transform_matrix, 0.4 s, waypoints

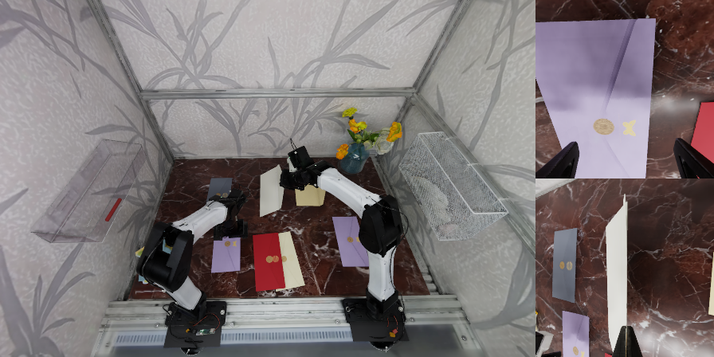R 445 -10 155, 41 44 -80, 4 -89 -46, 1. L 260 198 48, 3 1 -100, 6 -100 -1, 84. Camera -120 60 886, 63 -1 -78, -2 -100 0
right matrix: 0.912 0.040 0.409 0.445 -0.157 -0.886 0.436 -0.010 0.380 -0.462 -0.802 0.155; gripper: 0.001
left matrix: 0.998 0.055 0.032 0.260 0.055 -0.998 0.009 0.198 0.033 -0.007 -0.999 0.048; gripper: 0.084

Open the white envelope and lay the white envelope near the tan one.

right matrix: 0.905 -0.002 0.426 0.501 -0.203 -0.880 0.428 0.014 0.374 -0.474 -0.797 0.127; gripper: 0.000
left matrix: 0.999 0.048 -0.009 0.248 0.048 -0.999 0.022 0.203 -0.008 -0.022 -1.000 0.048; gripper: 0.085
